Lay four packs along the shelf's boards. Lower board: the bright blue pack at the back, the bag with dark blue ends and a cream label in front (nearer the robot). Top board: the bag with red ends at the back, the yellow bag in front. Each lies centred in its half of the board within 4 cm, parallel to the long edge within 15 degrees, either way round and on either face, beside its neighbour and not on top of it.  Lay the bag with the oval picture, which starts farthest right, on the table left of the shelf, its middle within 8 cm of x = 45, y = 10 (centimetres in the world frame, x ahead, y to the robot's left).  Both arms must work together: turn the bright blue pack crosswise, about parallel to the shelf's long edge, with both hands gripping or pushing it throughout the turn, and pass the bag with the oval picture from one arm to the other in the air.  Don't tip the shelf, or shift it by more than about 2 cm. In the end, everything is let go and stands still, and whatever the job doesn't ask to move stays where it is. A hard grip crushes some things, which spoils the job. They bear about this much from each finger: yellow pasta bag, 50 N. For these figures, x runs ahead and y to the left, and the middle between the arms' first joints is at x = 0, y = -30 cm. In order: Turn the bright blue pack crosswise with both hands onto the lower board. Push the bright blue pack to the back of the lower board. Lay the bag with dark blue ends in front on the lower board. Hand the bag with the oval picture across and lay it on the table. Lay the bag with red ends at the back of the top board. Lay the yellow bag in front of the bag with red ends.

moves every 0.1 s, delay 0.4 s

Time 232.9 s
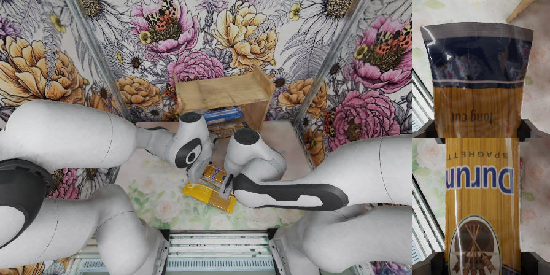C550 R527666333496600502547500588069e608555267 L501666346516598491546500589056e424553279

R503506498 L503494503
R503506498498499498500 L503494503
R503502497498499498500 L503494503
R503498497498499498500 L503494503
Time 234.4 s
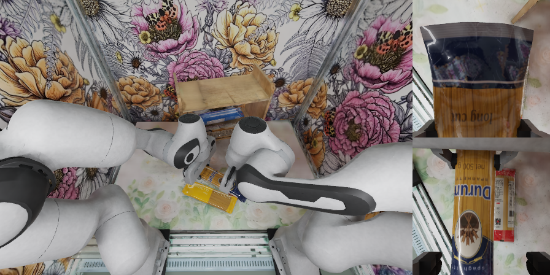C550 R526653333494600503547500588076e615559260 L497669345514598487550504586056e424553279

R503507500498499496500 L453499496498507504490
R502510502498499496500 L452501498498508504490
R502513503498499496500 L446503500497509504490
R501513504498499496500 L455502500498507503490
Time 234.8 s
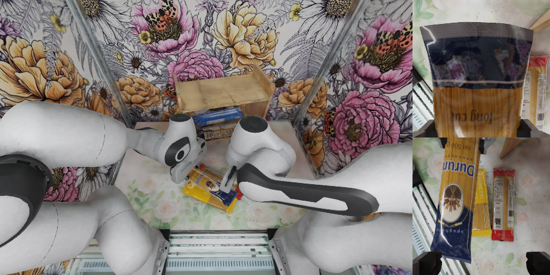C550 R526652333493600504547500588076e616559260 L484672345508598481556511582056e422553277

R499522509498499495500 L455503503498507503490
R497531514498499495500 L454505506498508503490
R496540518498499495500 L449507509498509503490
R496538516497498494500 L456506508498507503490
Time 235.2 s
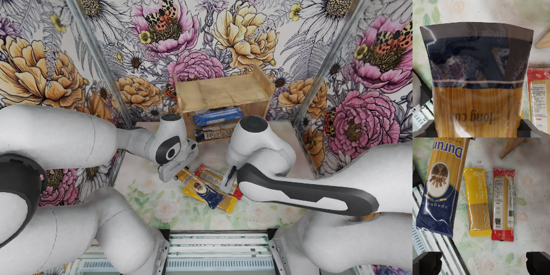C550 R526652333493600503547500588076e616559260 L474674346504598479561514578056e421554275

R495544519497498493500 L456509512497508504490
R493548523497497492500 L455512516497508504490
R492553527497497491500 L452514522497509504490
R493546523497497491500 L459512521498507505490
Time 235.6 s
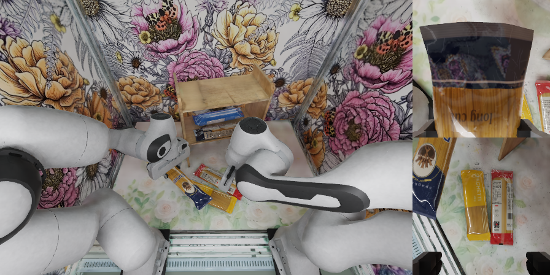C550 R526655335492600505548500588076e614558261 L464676348502597478567515573056e420554274

R491549524497497490500 L458513526498508505490
R489550525498498489500 L458514529498508504490
R488554526499499488500 L455516533499509503490
R489548520499499489500 L460514528499507504490
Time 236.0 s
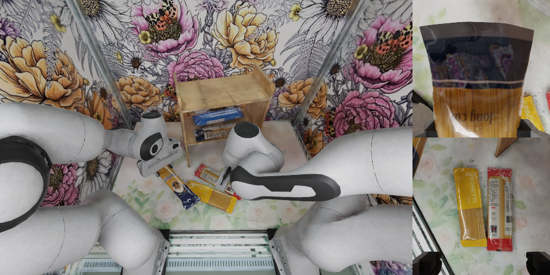C550 R524665340494600505550499587076e603553270 L453679352502597476572515567056e421554277

R488549517499500489500 L462515529498507503490
R489549516500500489500 L464515531498507502490
R489551517501501490500 L464516535498508501490
R491545513500501492500 L470513529498506501490
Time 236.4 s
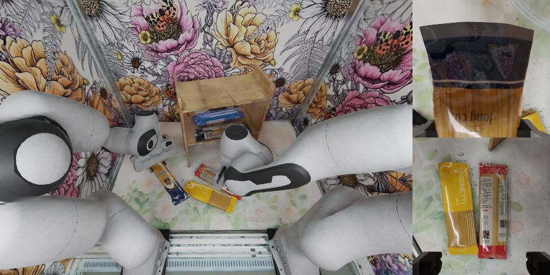C550 R523674347500600507549494587076e592551281 L443683359501597476577514562056e425552286

R491542511499501493500 L471515532498506502490
R492540510499500494500 L473516534498506501490
R493538510499500494500 L471517538499507500490
R495534508499500495500 L474515531498506501490
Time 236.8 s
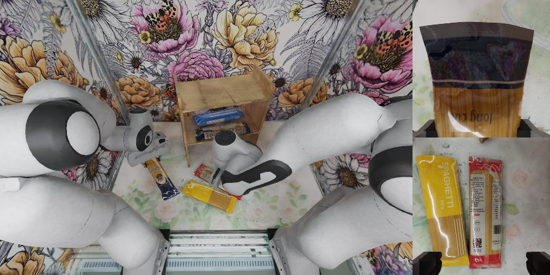C550 R521683352507599510550487585076e582552292 L434686367501597477581512557056e431552296

R496532506498500495500 L473516533498506501490
R497529505498499496500 L472517535499506500490
R498527504498499496500 L470517539500506498490
R498525503498499496500 L474515532499505499490
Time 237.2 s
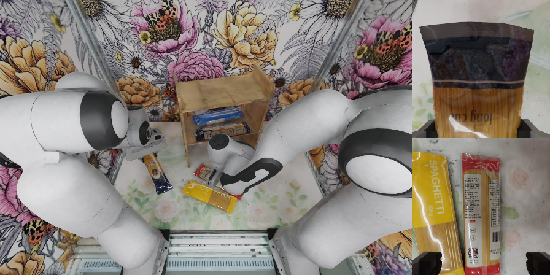C550 R520689354511599512552484584076e576554300 L428690377502598479585509552056e439555307

R499523502498499496500 L475516533499505498490
R499522501498498497500 L477517536499505497490
R499521500498498497500 L478519540499506496490
R499520500498498497500 L480516533499505497490
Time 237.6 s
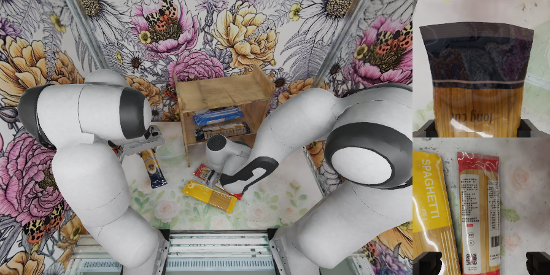C550 R519691356512598513552483584076e574555303 L423694385503598480588507547056e445558317

R499520499498499497500 L481520533498505497490
R499520499498499497500 L483522532498505497490
R499520499497498497500 L484523533498505496490
R499520499497498497500 L487518524498503497490
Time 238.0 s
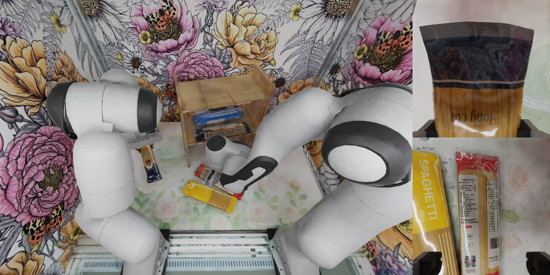C550 R519692356512598513552482584076e573555304 L418698396504598483591504542056e448564327

R500520499497498497500 L490521514497502497490
R500520499497498497500 L493522505497501497490
R500520499497498497500 L495522501497500497490
R499520499497498497500 L495519500497500498490
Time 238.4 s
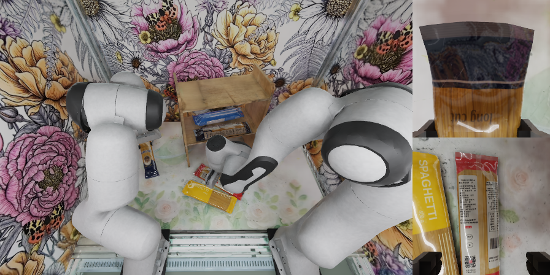C550 R519692357512598513552482583076e573555304 L414703406504599485593502537056e448571337

R500520499497498497500 L494516501
R500520499497498497500 L494513501
R500518499498498497500 L494511502
R500517499498498497500 L494510501
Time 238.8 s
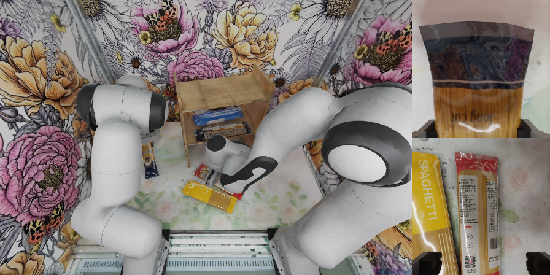C550 R519692357512598513552482583076e573555304 L413711409505599484594501535056e448577343

R500516499498499497500 L494508501
R500516499498499497500 L493508501
R501516498498499497500 L493509501
R501516498498499497500 L494507501
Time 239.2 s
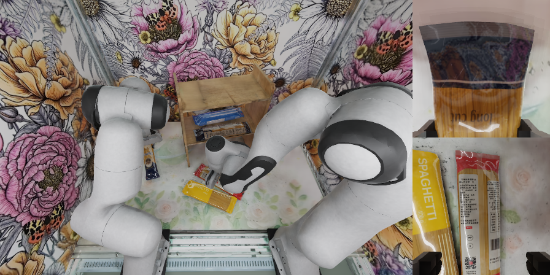C550 R519693357513598513552482584076e572556305 L413715409505598483594501535056e448579345

R501516498498499497500 L494505501
R501515498498499497500 L494502501
R501515498498499497500 L494501501
R501514498498500498500 L494501501
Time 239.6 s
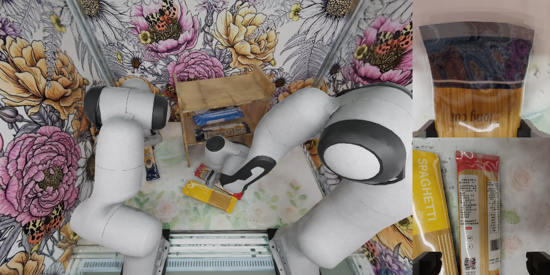C550 R518693357513598513552482584076e572556305 L413717409505598483594501535056e448581346

R500512499 L494501500
R500511499 L494501500
R500510499 L494501500
R500510499 L494501500
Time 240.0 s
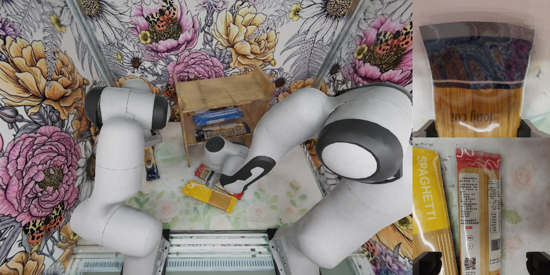C550 R519694356513598513551482584076e572556306 L413718409505598483594501535056e448581347

R500510499 L494501500
R500510499 L495501500
R500509499 L496501500
R500507500 L498501500
R500504500
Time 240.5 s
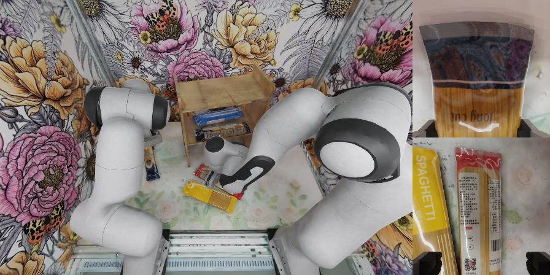C550 R519695357514598512551482584076e571557307 L412718409505598483594501535056e447581347

hold
hold
hold
hold
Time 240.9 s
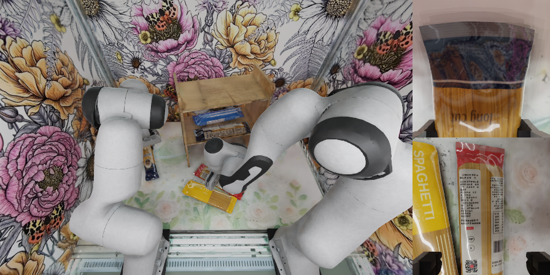C550 R519697356515598511551483584076e570557308 L411718409507598483593500536056e446581347

hold
hold
hold
hold
R501499500500500500491 L501499499500500500523
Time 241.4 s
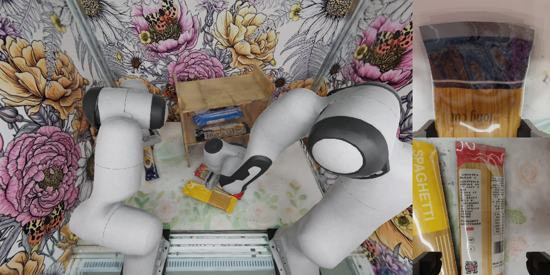C550 R519698356515598511551483584076e570558309 L411718409507598483594500535056e446582348

R501499500500500500491 L500499499500500500523
R501499500500500500485 L500499499500500501518
R501499500500500500494
R501499500500500500493 L500500497
R501499500500500500508 L500500497
L500500497
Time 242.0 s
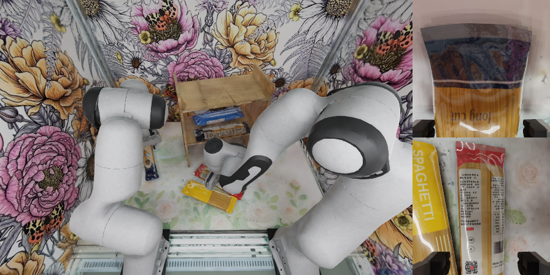C550 R519698356515598511551483584062e570558309 L411718410507598483594500535079e446582348

L500500497
L500500497
R500499500500499500523 L500494497
R500499500500499500523 L500488497
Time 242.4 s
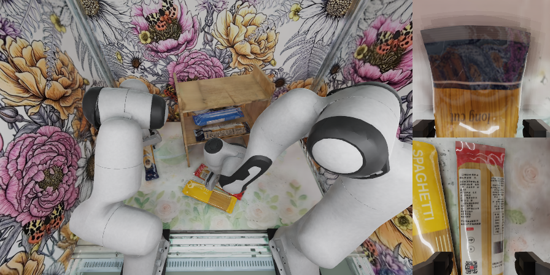C550 R519698356515598511551483584055e570558309 L411718410507598483594499535078e446582348

R500504500501499500513 L500474497
R499509501502499500500 L501461496
R499521503504499501500 L503450491500496500500
R498532504505498502500 L506444484501494500500
R497533502504499502500 L507454480501494500500
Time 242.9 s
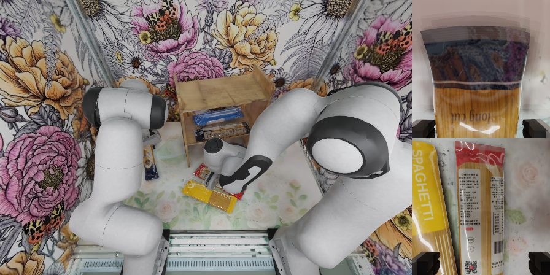C550 R519698356515598511551483584080e570558309 L411717410506598483594500534078e446581347

R495534500 L511458472502493500500
R493532501502499500500 L513460466502492501500
R491528503 L514461463502491501500
R492525503 L516459460503490501500
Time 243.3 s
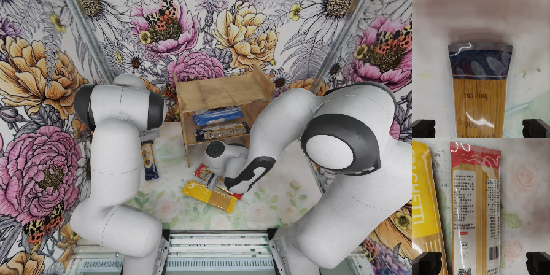C550 R519701358513598517550479584076e568559311 L411706411506598483593501536078e446575342

R492523502 L517457459504490501500
R493521502 L518457458505489500500
R493516501 L515467466505491499500
R494513501 L516468466505491499500
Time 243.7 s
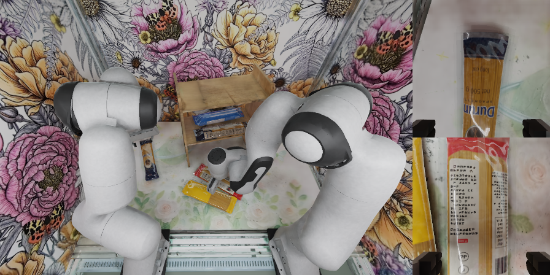C550 R520709358512597519549478584076e563563317 L412695405505599484591503542078e446566331

R494511501 L515468465505491499500
R494511501 L517465463505490500500
R494509501 L517471470505492498500
R494510501 L518469468505492497500
